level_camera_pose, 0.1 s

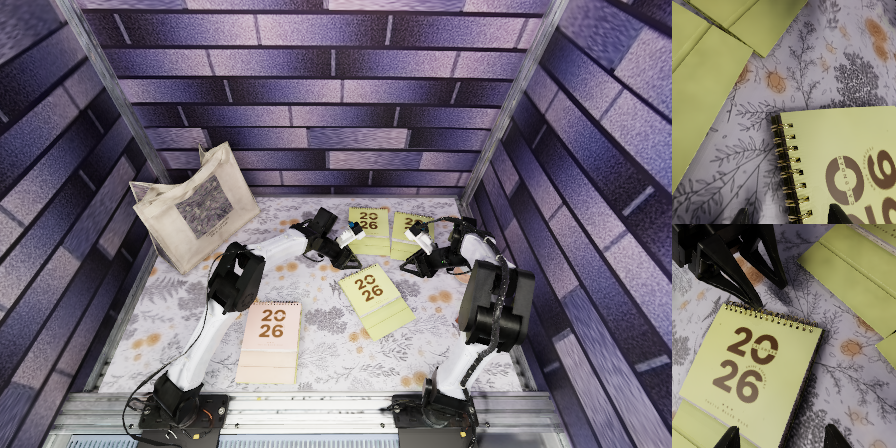R 218 767 482, -70 67 25, 60 35 72, 44. L 73 844 537, 79 61 -7, 26 -43 -86, 43. Camera 882, 1 77 64, 100 -1 0
R554692371430567525560535572044 L518711384579561493526457414043

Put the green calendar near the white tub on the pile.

L516710382575566507544458420043
